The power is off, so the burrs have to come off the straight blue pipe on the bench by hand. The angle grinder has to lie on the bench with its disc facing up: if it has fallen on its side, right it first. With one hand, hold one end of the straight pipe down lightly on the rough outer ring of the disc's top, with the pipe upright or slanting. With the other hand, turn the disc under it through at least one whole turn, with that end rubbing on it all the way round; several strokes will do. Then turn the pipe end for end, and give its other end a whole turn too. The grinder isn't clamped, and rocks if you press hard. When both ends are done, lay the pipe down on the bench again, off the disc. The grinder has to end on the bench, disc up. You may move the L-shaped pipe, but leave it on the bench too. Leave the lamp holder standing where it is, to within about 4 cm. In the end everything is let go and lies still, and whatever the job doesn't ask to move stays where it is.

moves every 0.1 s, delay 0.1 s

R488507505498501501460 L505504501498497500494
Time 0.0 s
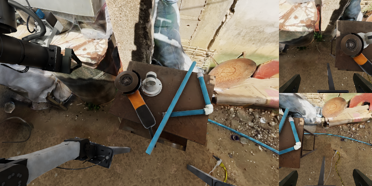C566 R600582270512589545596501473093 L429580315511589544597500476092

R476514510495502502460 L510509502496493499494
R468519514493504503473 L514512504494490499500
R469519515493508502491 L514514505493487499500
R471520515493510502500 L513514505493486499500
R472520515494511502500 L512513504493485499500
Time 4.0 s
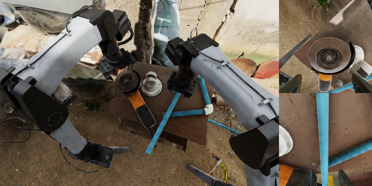C566 R523635303496599489585497448045 L464617323499600497583503555087

R495498503 L506500501
R497499502 L504499502
L503498502
L502497502
L501498502
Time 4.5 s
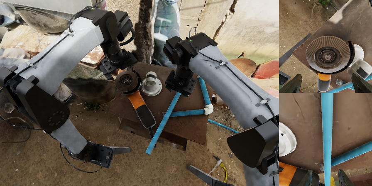C566 R521634304495599490585499447045 L465618323499600497583502555087

L501498501
hold
hold
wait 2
R501513498
R502523496
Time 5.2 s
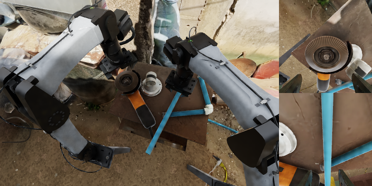C566 R521635304495599490585499447045 L465617324500600498583502555087

R504529491
R504520490
R503510493
R502505495502501500500
R501500495
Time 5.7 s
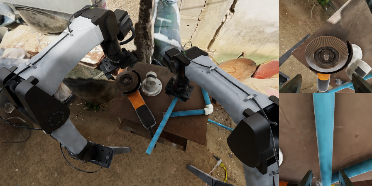C566 R522648302497599487585496447045 L466617324500600498583502555087

R501498496
R501497497
R502497497
R502498497
R502498496
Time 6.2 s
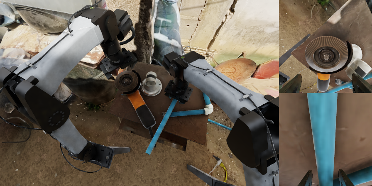C566 R522651302497599487585496447045 L466617324500600498583501555087

R502495497
R502492498
R502490498503500501500
R501490498503500501500
R502490498
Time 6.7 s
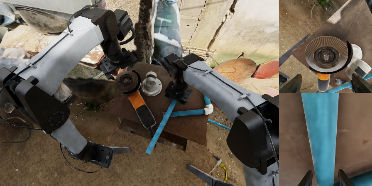C566 R522653301497599487584496447045 L466617324500600498583501555087

R501489498503500501500
R501489499
R501493500
R501498500
R501502499
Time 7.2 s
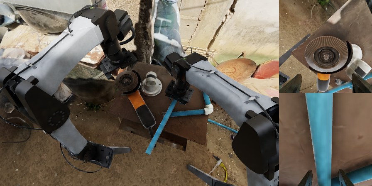C566 R522650301496599490585498447045 L466617324500600498583501555087

R501502499
hold
hold
hold
R499501501500500499460
R498501502500500499460
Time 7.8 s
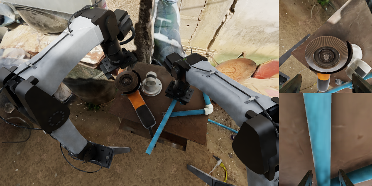C566 R522650301496599489584498447033 L466617324500600498583501555087

R499501502500500499480
R499500502500500500482
R499501502500500500482
R499501502500500500482
R499500502
R499501502
R504487505502494496490
R510474508503489493490
R517472512505483489490
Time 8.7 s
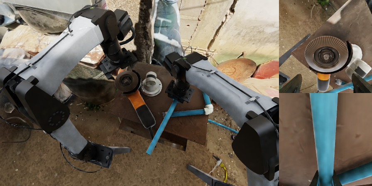C566 R522648301498599489585496448020 L466617324500600498583501555087

R522478514506479487490
R526484512506476485490
R529486511506475485490
R531484509506474485490
R532479508506474484490
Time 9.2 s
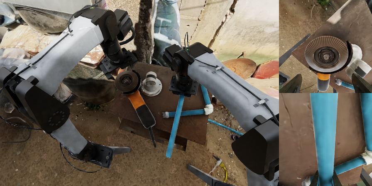C566 R529640305514599497594486469020 L466617324500600498583501555087

R535475505506474484490
R536473504507474484490
R537472502506474484490
R537473500505475483490
R538473500504475482490
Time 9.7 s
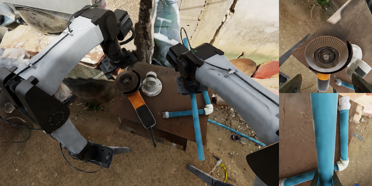C566 R539633305529595512596471497020 L466617324500600498583501555087

R539473499504476482490
R539471497503476481490
R538470495503477480490
R536469494502477479490
R534469493501477479490
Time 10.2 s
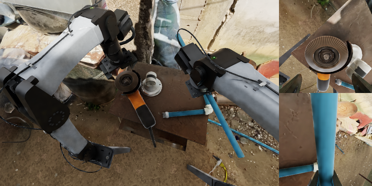C566 R548624305539587529586454522020 L466617324500600498583501555087

R531470491501478478490
R529470490501479477490
R526469489500480476490
R522469489500480475490
R517470488501481475490
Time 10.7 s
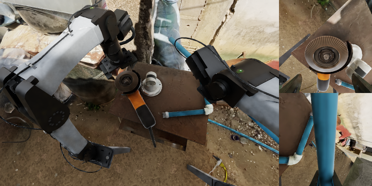C566 R557613302548576544565436540020 L466617324500600498583501555087

R512470487500481474490
R507471487500482473490
R505471487501483473490
R502472487501484473490
R500472487501484472490
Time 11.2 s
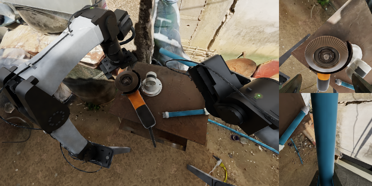C566 R557602298553561560535421550020 L466617324500600498583501555087

R496473489502485472490
R493474489502486471490
R488476489502487471490
R485476490502487471490
R479477491502488470490
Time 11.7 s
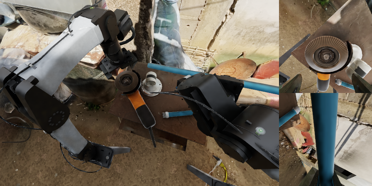C566 R550592295551542575500412548020 L466617324500600498583501555087

R476479492502488470490
R472483494502490471490
R472487495501491471490
R478491496500494474490
R476499499498496474490
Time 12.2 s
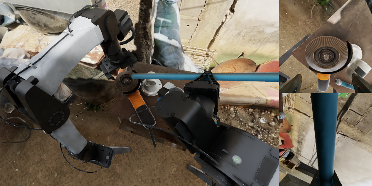C566 R534582295542521588471411535020 L466617324500600498583501555087

R472505503497497475490
R469509504497496477490
R476509503496497479490
R482509502496499482490
R485510503496501484490
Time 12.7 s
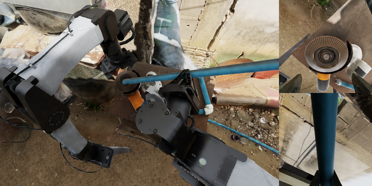C566 R521580296538511592454416529020 L466617324500600498583501555087

R485509503497501488490
R487505504498501491490
R490498504500501494490
R491495504501501496490
R492496503501501496490
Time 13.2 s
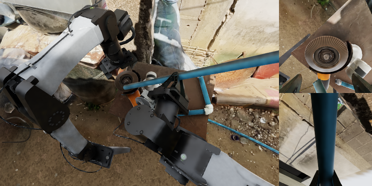C566 R516584297538509592444423530020 L466617324500600498583501555087

R491498503500501496490
R491499503500501495490
R493498503500501496490
R496498502499501497490
R498498502
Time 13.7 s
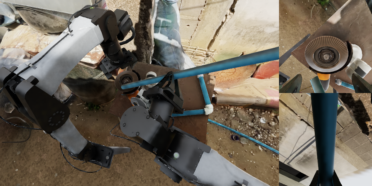C566 R513584298537507593442424529020 L466617324500600498583501555087

R498497502
R498498502
R499499502
hold
hold
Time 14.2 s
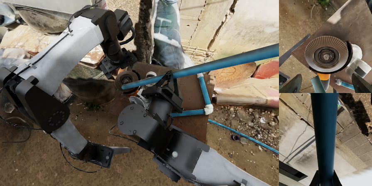C566 R512583298538507592441425530020 L466617324500600498583501555087

hold
hold
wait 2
R496508501 L500513500500499500500
R493514503 L501523499500498500500
R493514503 L498524495498498501500
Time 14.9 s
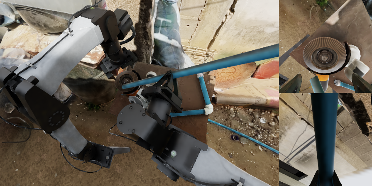C566 R512584299538507592441425530020 L466618325501600500583499555087

R496512501 L496524491497497502500
R499510499 L498521493499497501500
R500510498 L497521492499497501500
R500514498 L497517492
R500515498 L497510493
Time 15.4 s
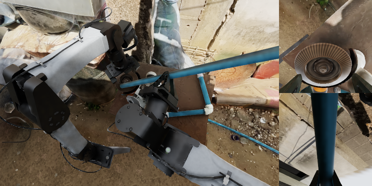C566 R510586300538507592443423529020 L467628325501600499582500557087

R501515497499499497490 L497508493
R502514497499499497490 L496508492498499501500
R502513497498499496490 L495510491497499502500
R501511497497499496490 L495510491496499502500
R501511497497499496490 L495512491496499502500
